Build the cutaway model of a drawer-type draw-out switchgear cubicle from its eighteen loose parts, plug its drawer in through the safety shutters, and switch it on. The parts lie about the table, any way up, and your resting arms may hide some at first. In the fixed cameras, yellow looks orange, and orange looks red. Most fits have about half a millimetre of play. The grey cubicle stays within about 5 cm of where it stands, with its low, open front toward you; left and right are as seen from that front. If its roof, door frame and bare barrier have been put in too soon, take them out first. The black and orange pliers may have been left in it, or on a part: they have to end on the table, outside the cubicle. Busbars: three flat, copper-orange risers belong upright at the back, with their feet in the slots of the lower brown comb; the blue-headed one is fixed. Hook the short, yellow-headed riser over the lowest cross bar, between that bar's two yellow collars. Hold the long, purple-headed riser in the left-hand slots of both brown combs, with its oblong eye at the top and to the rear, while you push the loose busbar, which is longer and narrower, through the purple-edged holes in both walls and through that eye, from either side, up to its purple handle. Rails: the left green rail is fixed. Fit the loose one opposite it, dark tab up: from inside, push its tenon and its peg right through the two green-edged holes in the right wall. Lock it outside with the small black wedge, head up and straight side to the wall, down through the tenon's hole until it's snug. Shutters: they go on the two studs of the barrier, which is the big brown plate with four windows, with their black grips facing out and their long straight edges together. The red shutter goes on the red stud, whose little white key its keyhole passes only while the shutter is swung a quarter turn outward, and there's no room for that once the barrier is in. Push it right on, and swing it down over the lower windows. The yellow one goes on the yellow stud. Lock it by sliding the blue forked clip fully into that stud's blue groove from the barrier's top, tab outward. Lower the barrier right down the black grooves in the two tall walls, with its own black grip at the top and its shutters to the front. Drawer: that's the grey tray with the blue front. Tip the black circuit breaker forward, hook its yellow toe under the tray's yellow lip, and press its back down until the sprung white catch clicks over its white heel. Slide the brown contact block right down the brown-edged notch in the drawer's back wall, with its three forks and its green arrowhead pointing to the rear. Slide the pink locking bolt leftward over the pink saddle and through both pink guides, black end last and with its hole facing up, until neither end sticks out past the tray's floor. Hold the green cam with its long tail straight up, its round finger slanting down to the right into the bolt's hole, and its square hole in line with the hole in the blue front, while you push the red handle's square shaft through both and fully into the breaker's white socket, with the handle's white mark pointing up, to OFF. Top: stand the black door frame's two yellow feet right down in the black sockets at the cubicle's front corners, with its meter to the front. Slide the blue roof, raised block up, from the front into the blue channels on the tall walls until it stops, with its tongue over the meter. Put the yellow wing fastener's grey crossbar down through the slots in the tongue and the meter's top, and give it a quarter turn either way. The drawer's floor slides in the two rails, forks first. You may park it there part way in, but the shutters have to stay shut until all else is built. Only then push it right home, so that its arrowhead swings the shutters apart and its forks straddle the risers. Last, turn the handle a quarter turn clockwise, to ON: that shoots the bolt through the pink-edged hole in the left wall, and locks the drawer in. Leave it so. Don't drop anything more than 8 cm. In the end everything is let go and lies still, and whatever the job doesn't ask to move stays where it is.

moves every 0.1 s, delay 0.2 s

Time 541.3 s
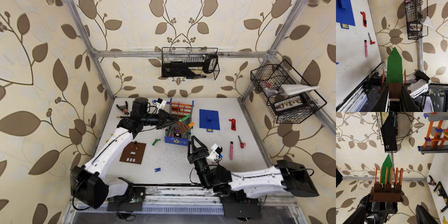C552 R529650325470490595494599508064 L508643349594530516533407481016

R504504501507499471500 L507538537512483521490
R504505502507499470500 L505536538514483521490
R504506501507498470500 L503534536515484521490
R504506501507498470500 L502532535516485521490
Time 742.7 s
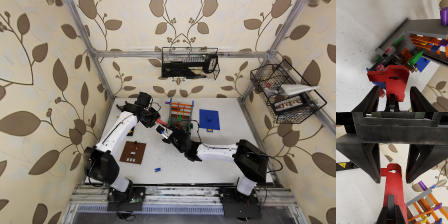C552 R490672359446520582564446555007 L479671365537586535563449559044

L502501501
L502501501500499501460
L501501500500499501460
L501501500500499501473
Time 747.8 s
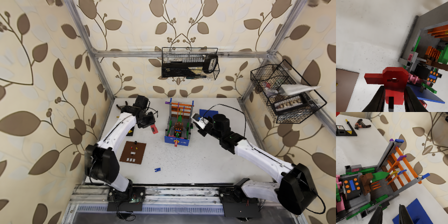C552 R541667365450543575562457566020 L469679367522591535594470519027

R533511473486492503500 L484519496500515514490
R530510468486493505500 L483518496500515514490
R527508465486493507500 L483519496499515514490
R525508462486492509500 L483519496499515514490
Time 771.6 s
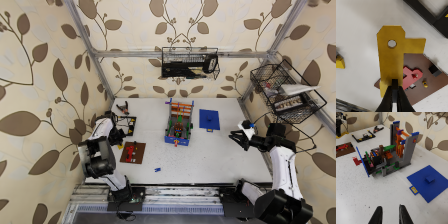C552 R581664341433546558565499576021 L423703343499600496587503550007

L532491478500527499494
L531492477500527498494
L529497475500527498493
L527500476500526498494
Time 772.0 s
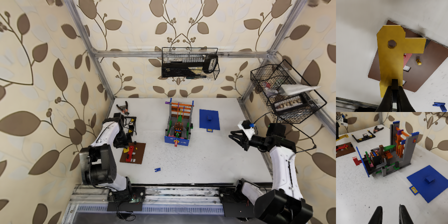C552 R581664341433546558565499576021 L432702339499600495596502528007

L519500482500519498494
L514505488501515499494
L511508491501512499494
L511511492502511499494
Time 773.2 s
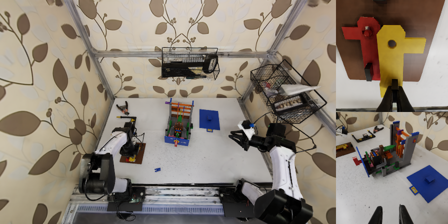C552 R581664341433546558565499576021 L442711329498600493600502494007

L504501503502502499494
L504500502
L503499502
L503499502
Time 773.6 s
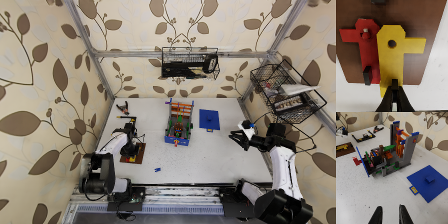C552 R581664341433546558565499576021 L442712329498600494600502494007

L503499501
L503499501
L502499501
hold
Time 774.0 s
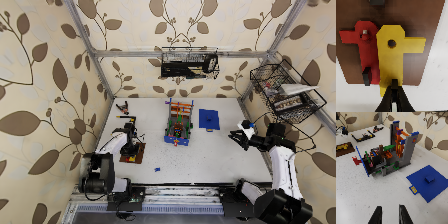C552 R581664341433546558565499576021 L442712330498600495600502493007

hold
hold
L502500500
L502502501500500498494
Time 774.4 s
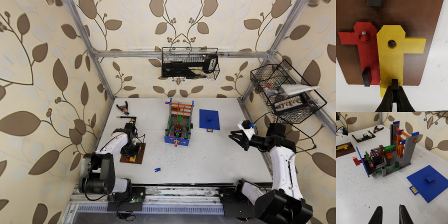C552 R581664341433546558565499576021 L442712330498600495600502492007

L502503501
L502504500
L501504499
L501504499
L501503499
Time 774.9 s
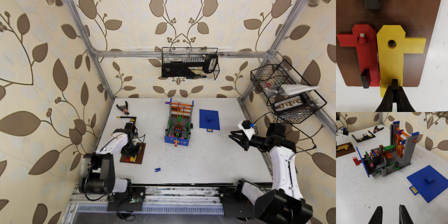C552 R581664341433546558565499576021 L443712330499600496600501491007

L501503499
L501504499
L500504499
L501503499
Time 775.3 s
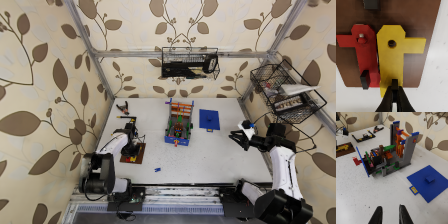C552 R581664341433546558565499576021 L443713330499600496600501491007

L500502499
L500502500
L500502499
L500502499
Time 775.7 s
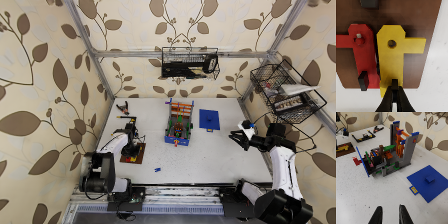C552 R581664341433546558565499576021 L443714330499600495600500491007

L500502500
L500502500
L500503499
L500504499
L500500500
L500500500500500500494
hold
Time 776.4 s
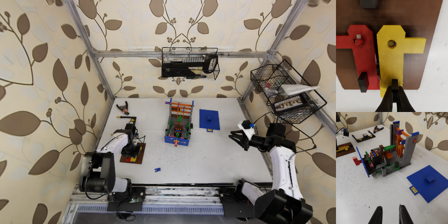C552 R581664341433546558565499576021 L443714330499600495600500491007

hold
L500498501
L500499500
L501499499499499500494
L501500498
L500501498
L500501498
L500502498
L501503498
L500504498
L500504498
L500503498
L500503498
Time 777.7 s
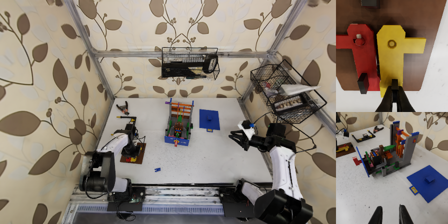C552 R581664341433546558565499576021 L443715330500600495600500491007

L500503498
L500503498
L500503498
L500503499
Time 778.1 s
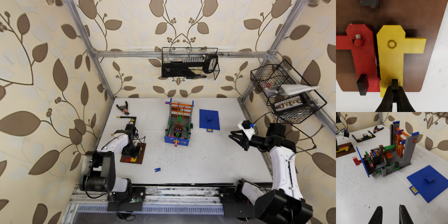C552 R581664341433546558565499576021 L443716330500600495600500491007

L500502499
hold
L500501500
L500502500
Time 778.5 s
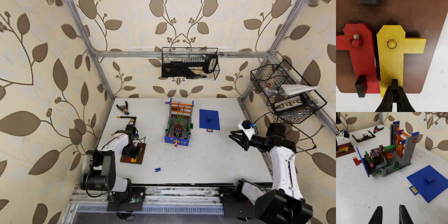C552 R581664341433546558565499576021 L443716330500600494600500492007

hold
L500502499
hold
L500501499
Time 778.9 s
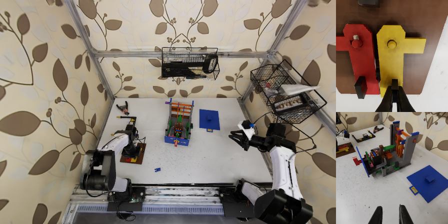C552 R581664341433546558565499576021 L443717330500600495600500492007

L500501500
L500503500
L500504500
L499504499
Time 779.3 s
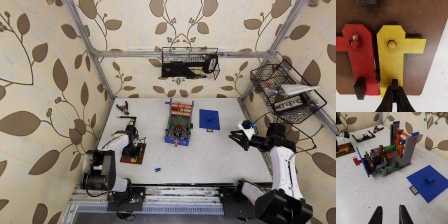C552 R581664341433546558565499576021 L443717330500600494600500492007

L500500500
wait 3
L499500500500500500514
L499500500500500500511
L500500500500500500508
hold
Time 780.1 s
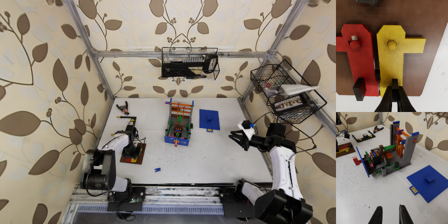C552 R581664341433546558565499576021 L443717330500600494600500492018

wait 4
L500494504501500500500
L500489507503500500500
L499483507
L498478507
L499476504502500500500
L499478499500500500500
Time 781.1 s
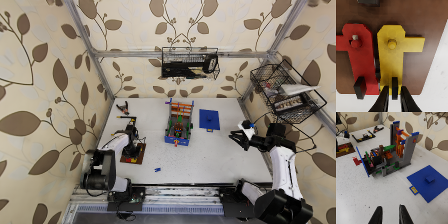C552 R581664341433546558565499576021 L443716330500600495600500492018

L499483498
L499488498
L499490501
L499491503
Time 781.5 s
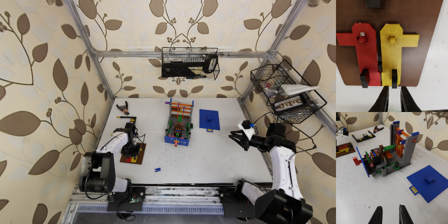C552 R581664341433546558565499576021 L443712329500600493600500492018

L499491504
L499491505
L499492504
L500496503
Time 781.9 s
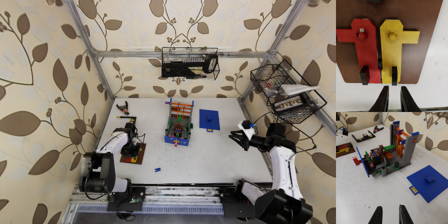C552 R581664341433546558565499576021 L443711329500600493600500493018

hold
hold
hold
L506494500501506500500
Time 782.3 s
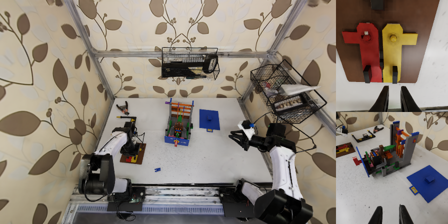C552 R581664341433546558565499576021 L443710330500600495600500493018

L512487499502510499500
L519482498504517498500
L524481495505522498500
L526485492505524498505
L526489490504525498505
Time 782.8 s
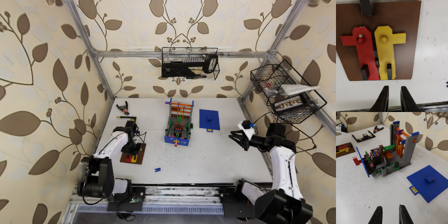C552 R581664341433546558565499576021 L447705330500600499598500480018

L526492490504525497505
L526494490504525497500
L525495489504526497500
L525496488505526497500
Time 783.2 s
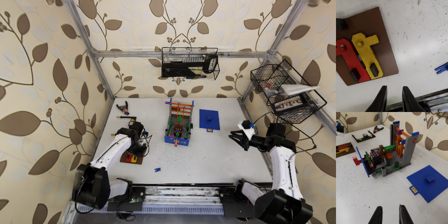C552 R581664341433546558565499576021 L456701328503600504590499455023

L524497486504526497500
L523499484504526497500
L522501482504525497506
L522501480504525497506
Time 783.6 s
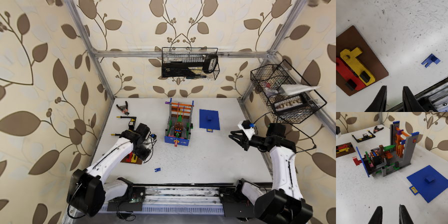C552 R581664341433546558565499576021 L465698325508599509574500433023

L521501480504525497505
L521501480504526497500
L520505480504526497500
L520507480504526497500
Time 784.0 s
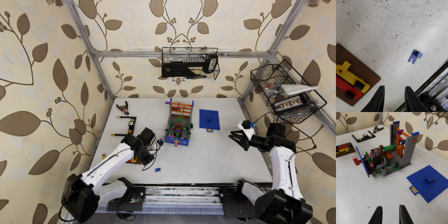C552 R581664341433546558565499576021 L472696319513598512555503416030

L519514481504524496500
L518517485504521496500
L516518488504518496500
L514517495503512496500
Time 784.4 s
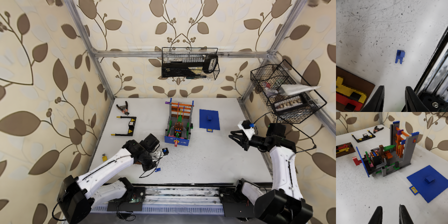C552 R581664341433546558565499576021 L477699313517598510532504405030

L512516501503507496500
L510515503502503496500
L510514503502502497500
L509514502501502498500
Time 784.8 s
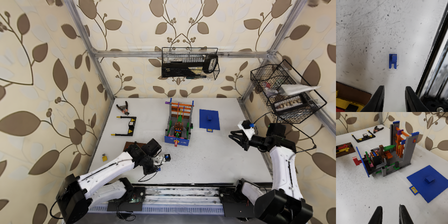C552 R581664341433546558565499576021 L479703311520597511524506403030

L509515502
L507515502
L507513501
L506510501
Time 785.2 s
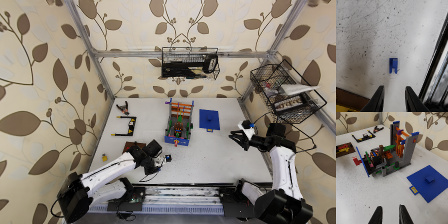C552 R581664341433546558565499576021 L480705312520597511523506403030

L505507500
L504507500
L503507499
L503507499
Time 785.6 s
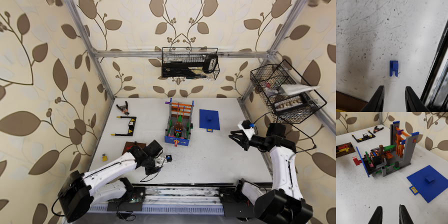C552 R581664341433546558565499576021 L481706312521597512523507403030

L502506499
L502503500
L502501500
hold
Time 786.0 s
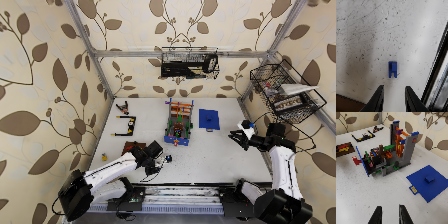C552 R581664341433546558565499576021 L481708312521597511522507403030

hold
hold
hold
L501508500
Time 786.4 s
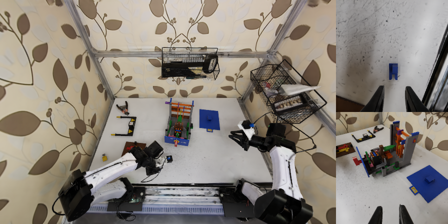C552 R581664341433546558565499576021 L482708312522597512522507403030

L504515501499499499500
L506520501
L508518503
L509513505502500497500
L509510507503500497500
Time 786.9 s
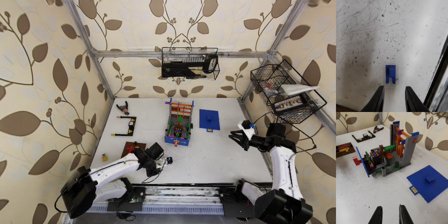C552 R581664341433546558565499576021 L482714311520598509523504403030

L508507506502500497500
L507507505
L505504504
L504504503
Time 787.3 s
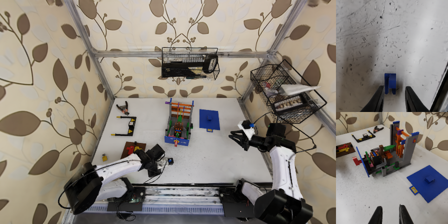C552 R581664341433546558565499576021 L484717312522597510523505403030

L504505503
L503505503
L503505502
L503502502
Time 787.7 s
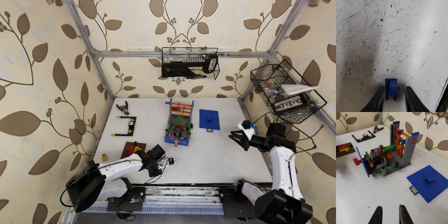C552 R581664341433546558565499576021 L484719312522597510523505403030

L502500502
L501499501501500500469
L501500501501500500469
L500500501501500500489
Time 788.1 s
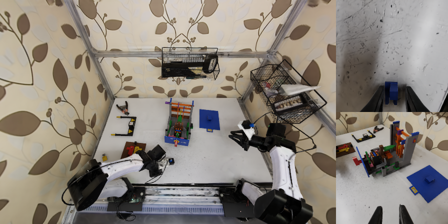C552 R581664341433546558565499576021 L485720313523597510523505403012

L499501501501500501491
L499500501501500501492
L499500501501500501492
hold
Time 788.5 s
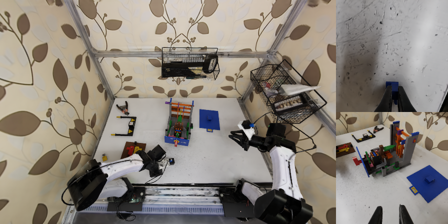C552 R581664341433546558565499576021 L485720313523597511523505403009

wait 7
L499495501
L499489501
L497476504500498500492
L496463507500497500492
L490463520501491499492
L480472528500485500492
L475485524498485502492
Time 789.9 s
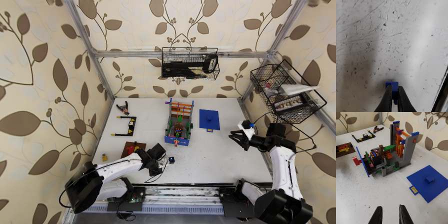C552 R581664341433546558565499576021 L485714314523596512525506403009

L474488524497485501492
L475488527498483500492
L482489523498487499492
L486490523499486499492
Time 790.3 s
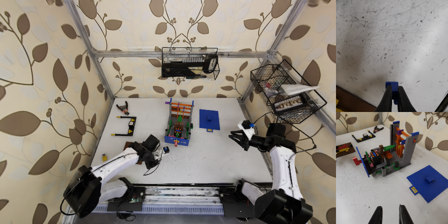C552 R581664341433546558565499576021 L475709324519597516546506412009

L488490524499483499492
L486489529499479499492
L483489533500475498492
L481489534500474499492
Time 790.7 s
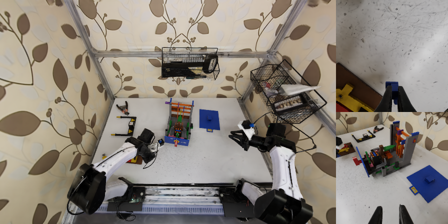C552 R581664341433546558565499576021 L470708332516597518561504421009

L480490534501473499492
L479490535502473499492
L477490535502473499492
L475490535502472499492
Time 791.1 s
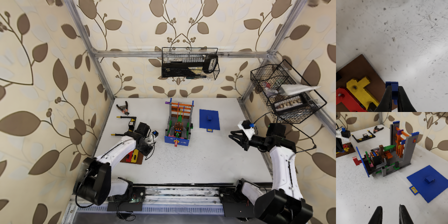C552 R581664341433546558565499576021 L463707340511597520580503440009

L473490535503472499492
L471491534503472499492
L472492531503474499492
L479492525503481499492
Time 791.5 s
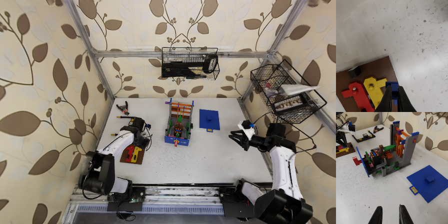C552 R581664341433546558565499576021 L455707349506597522593502464009

L482495521503484500492
L484497518503486500492
L484499517503487500492
L486498516503489500492
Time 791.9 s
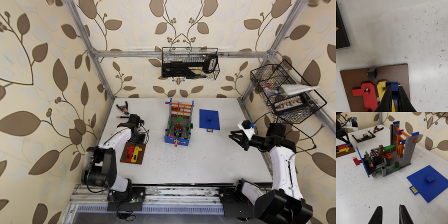C552 R581664341433546558565499576021 L449707353503597522598501482009

L490498514504493500492
L494499512504496501492
L496501510503498501492
L496505507
